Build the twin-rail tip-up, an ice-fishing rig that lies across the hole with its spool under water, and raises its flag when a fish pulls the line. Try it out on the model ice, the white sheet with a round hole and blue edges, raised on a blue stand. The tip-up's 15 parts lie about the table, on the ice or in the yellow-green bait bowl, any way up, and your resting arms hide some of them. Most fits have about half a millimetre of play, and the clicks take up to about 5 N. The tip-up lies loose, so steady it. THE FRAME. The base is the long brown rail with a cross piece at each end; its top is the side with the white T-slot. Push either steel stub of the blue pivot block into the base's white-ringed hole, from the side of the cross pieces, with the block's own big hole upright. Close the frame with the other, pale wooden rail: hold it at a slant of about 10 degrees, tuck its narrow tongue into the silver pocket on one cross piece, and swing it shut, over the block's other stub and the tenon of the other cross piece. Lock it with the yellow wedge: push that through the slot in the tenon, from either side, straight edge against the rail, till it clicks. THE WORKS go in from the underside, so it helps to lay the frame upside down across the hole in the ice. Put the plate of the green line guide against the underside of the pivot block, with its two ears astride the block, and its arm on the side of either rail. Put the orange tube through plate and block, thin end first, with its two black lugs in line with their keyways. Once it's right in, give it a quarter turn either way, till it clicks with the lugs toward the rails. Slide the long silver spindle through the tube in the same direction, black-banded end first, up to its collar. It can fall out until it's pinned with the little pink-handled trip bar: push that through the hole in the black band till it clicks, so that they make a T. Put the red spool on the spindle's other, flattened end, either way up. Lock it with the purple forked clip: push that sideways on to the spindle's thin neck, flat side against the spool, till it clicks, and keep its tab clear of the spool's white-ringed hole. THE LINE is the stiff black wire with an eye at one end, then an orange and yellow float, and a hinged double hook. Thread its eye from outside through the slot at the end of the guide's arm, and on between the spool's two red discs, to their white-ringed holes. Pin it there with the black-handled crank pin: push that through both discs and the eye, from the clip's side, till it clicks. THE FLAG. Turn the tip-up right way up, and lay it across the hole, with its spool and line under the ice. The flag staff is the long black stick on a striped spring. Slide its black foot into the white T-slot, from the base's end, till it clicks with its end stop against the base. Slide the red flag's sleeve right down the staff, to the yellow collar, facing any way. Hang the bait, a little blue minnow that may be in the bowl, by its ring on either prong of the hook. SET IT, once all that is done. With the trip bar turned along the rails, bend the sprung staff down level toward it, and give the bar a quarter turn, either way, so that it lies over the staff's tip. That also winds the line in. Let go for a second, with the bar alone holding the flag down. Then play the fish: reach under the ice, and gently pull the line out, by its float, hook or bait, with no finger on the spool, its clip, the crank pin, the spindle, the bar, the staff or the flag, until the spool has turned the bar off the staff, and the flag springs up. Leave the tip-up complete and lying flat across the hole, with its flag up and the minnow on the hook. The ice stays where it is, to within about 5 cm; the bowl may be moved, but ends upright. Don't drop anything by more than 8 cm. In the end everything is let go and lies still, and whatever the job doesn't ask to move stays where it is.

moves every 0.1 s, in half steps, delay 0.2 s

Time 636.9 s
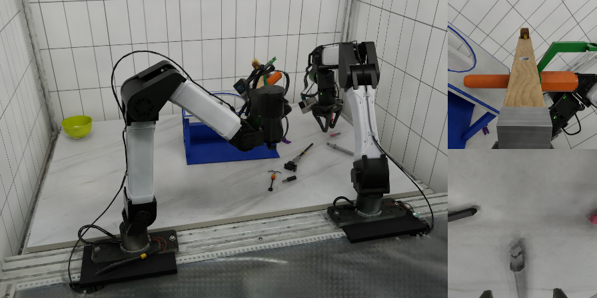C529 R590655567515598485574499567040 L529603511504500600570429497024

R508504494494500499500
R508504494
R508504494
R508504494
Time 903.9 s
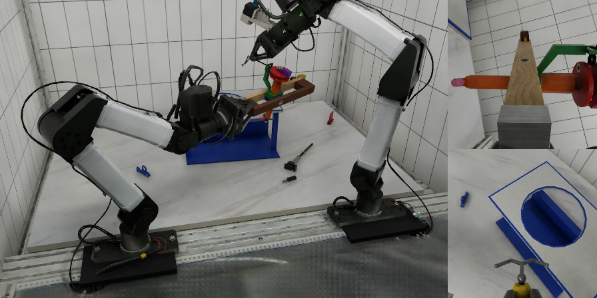C529 R518578522439568540549493587011 L519603498571499570516403482024

R513512495
R513512495
R511514498
R506510501
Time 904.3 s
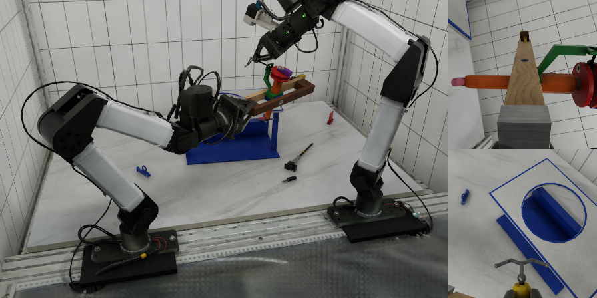C529 R520579521439569540549493587011 L519603498571499570516403482024

R503508503
R502510502
R502510502
R502510502
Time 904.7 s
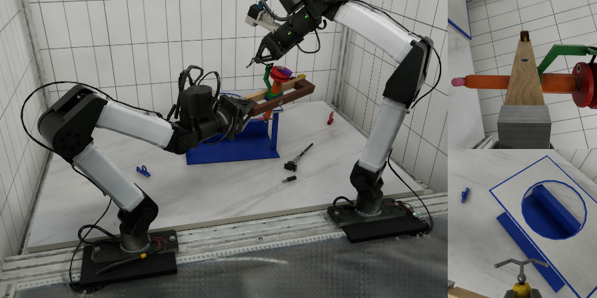C529 R521579521439568540549493587011 L519603498571499570516403482024

R502510502
R502510502
R499508504
R499506504
R499504504
R499504504
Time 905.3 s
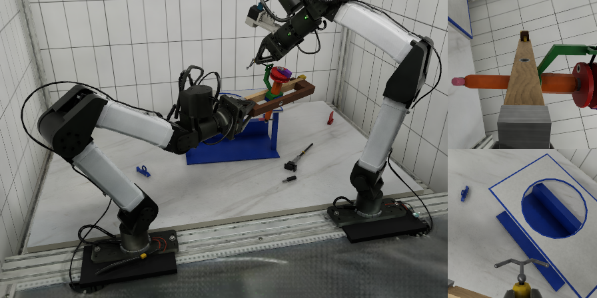C529 R522580521440569540549493587011 L519603498572499570517403482024

R500504502
R500504502
R500504502
R500504502
R500504502
R500504502
R500504502
R500504502
R500504502
hold
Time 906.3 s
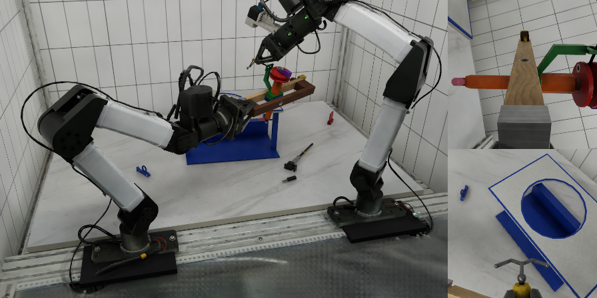C529 R522580521440569540548492587011 L519603498572499570517403482024

hold
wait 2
R498500502500500502518
R498500502500500502518
R498500502500500502515
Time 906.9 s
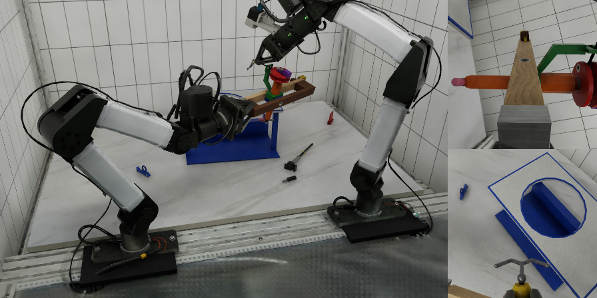C529 R522580521440569540548492587013 L519603498572500570517403482024

R498496500
R498494500
R498494502
R498494502
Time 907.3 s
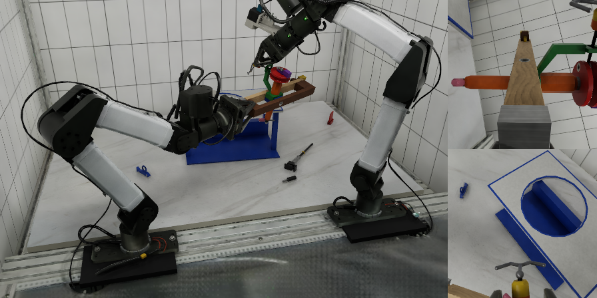C529 R522581521440570539548492587028 L519603498572500570517403482024

R498494502
R508484494
R518472486502500500500
R525466481
R530460478
R532464476
R534468475
R527478481
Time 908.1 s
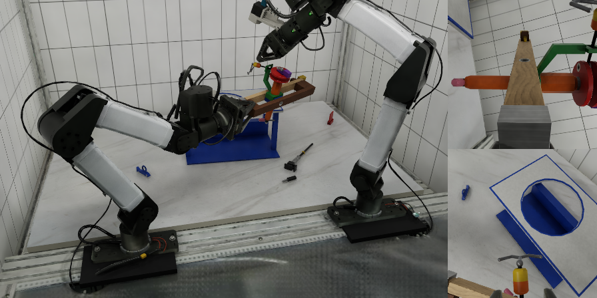C529 R524576519439568540548492587028 L519603498572500570517403482024

R520488486
R512496490
R510498494
R507496495
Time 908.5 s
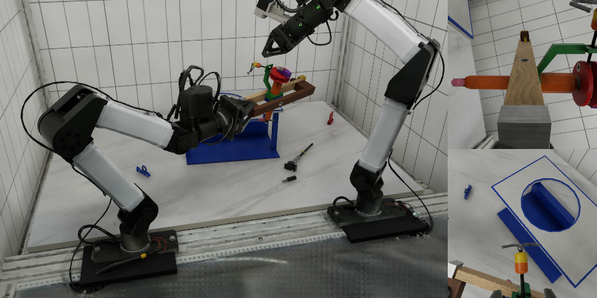C529 R527573517439569540548492587028 L519603498572500570517403482024

R505494495
R505494495
R505494497
R507494497
R505494497
R505494497
R505494497
R505494497
R505494497
R505494497
R505494497
R502496498
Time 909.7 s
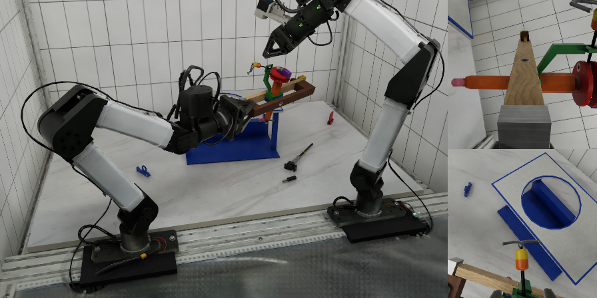C529 R527574517440569540548492587028 L519603498572500570517403482024

hold
hold
hold
L491500504
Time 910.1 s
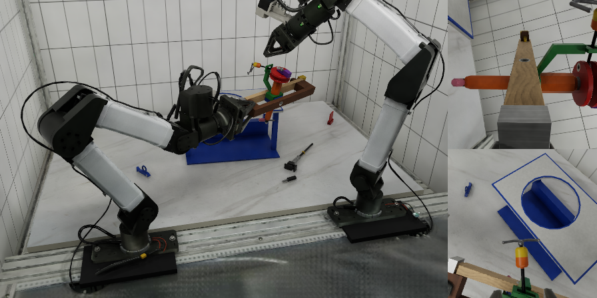C529 R528573516440569540548492587028 L519603498572500570517403482024

L480500506500498498490
L470500506
L462504506497498495490
L458514503
L461526501492500500490
L467532499489502504490
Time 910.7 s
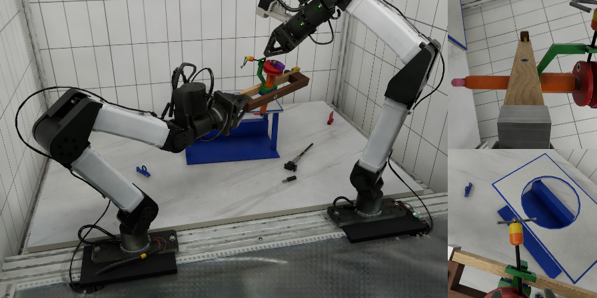C529 R528573516440569540548492587028 L513599500569494572513403480024

L471532500489504504490
L475526501489504504490
L480524500488504506490
L486522499488506508490
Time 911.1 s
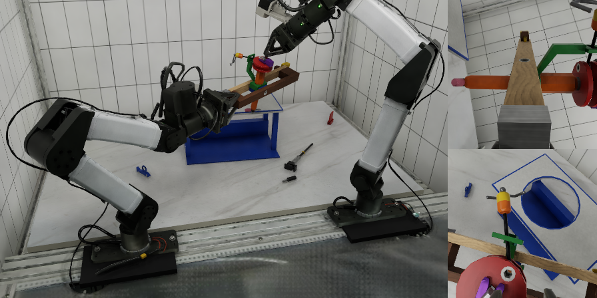C529 R528573516440569540548492587028 L507598501568493573512403479024

L490516500488508508490
L491508502490508508490
L493494503492506506490
L496480501497506503490
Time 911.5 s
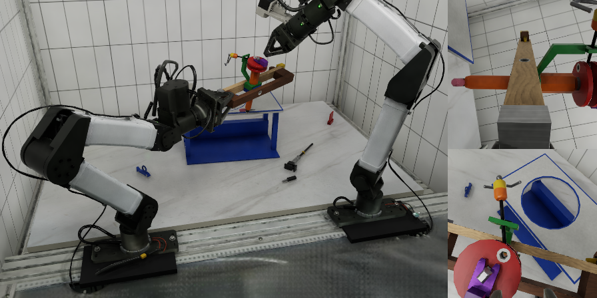C529 R528573517440569540548492587028 L504599502569497572514403482024

L496472499499506504490
L496474499499506504490
L494476501499506506490
R512492490 L496488499499506506490
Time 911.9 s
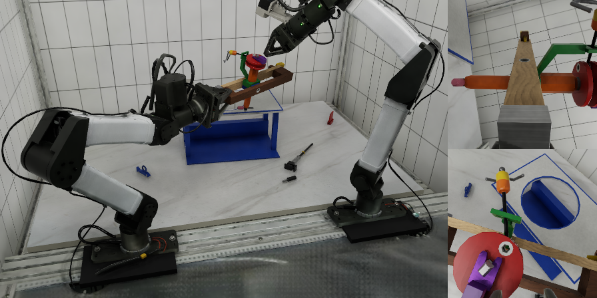C529 R528573517440569540548492587028 L503595502570497571514403482024

R524482483498502500500 L498496498499504506490
R534488477494506501500 L501498496
R539500474489512502500
R539518474485516501500
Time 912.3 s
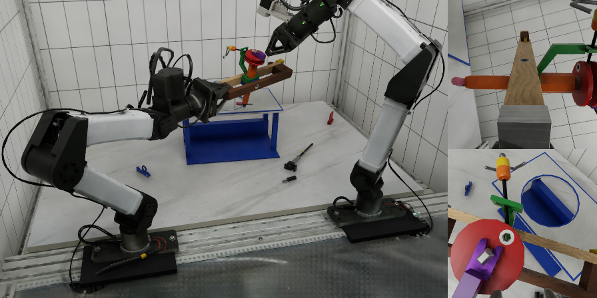C529 R530571515440569540549492587028 L503593503571498570515403482024

R541524472484518500500
R539528472483520502500 L500496498
R537530471483522502500 L500496498
R539536472481524502500
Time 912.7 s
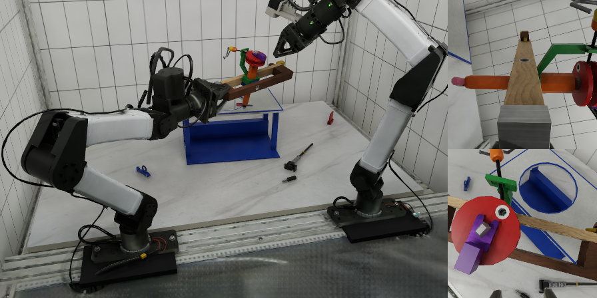C529 R535573513443571540554496584028 L503594502571499570516403482024

R539536474481524504500
R532532478483522502500
R527528481485520503500
R522524486487518503500
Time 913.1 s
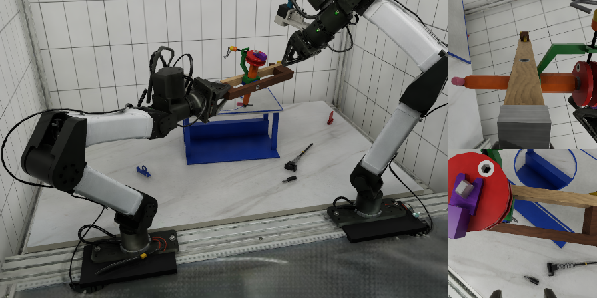C529 R541578509447575540564504577028 L503593502572499570517403482024

R521526488487516503500
R519522488489514502500
R517518489491514502500
R517518489491514502500
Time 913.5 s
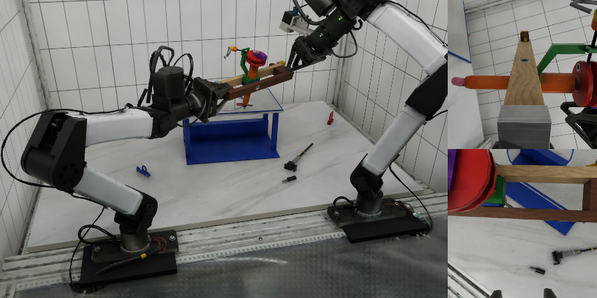C529 R543581507449577540568508573028 L503593502572499570517403482024

R517520489491512502500
R517518489491510502500
R512512492494508501500
R510508494496506501500
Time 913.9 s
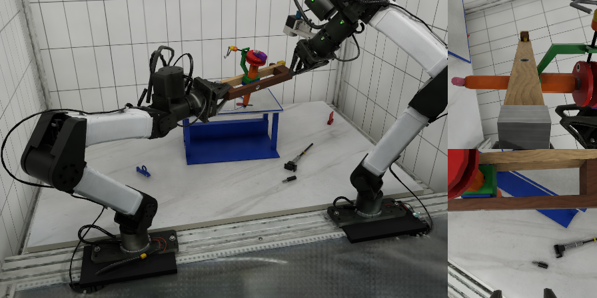C529 R545584506451578539573511568028 L503593502572499570517403482024

R507506495
R505506495
R507506495
R507506495
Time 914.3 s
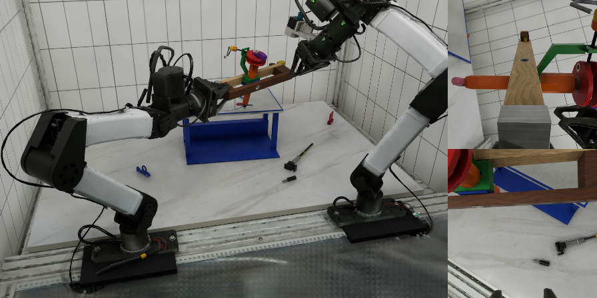C529 R545584506451578539574512567028 L503593502572499570517403482024

R505506495
R505506495
R505506495
R505506495
R505506495
R505506495
R505502497
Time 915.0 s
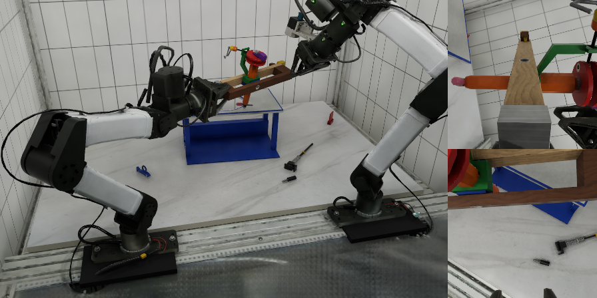C529 R545584506452578539574512566028 L503593502572499570517403482024

hold
hold
R512522494491512502500
R525544489481526502500
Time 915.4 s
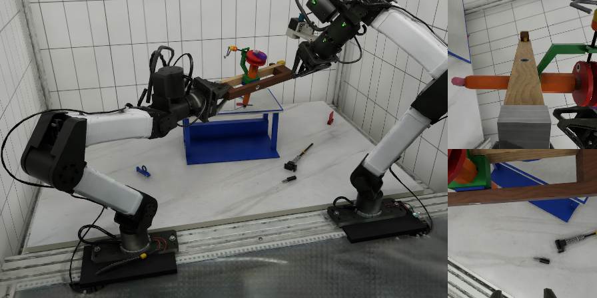C529 R546585506452578539574513566028 L503593502572499570517403482024

R532558487473536502500
R531556491472542506500
R530558492470544506500
R530560492470546506500
